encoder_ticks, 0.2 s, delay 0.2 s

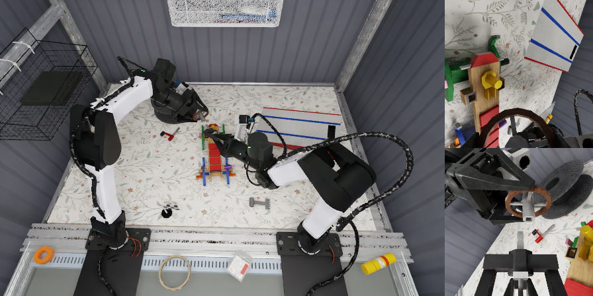R joints 40 93 29 58 -13 44, 308 -2 153, 60 79 -12, 50 -49 -72, 10. L joints -17 115 100 -53 45 -35, 401 58 166, 5 -74 -67, 14 -66 74, 62. Camera -189 -47 818, 56 3 -83, 3 -100 -1
2498,3107,2373,2707,1895,2554,10,1853,3358,3188,1441,2555,1647,62

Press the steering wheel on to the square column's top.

2493,3112,2362,2735,1906,2560,0,1838,3331,3152,1479,2583,1624,22
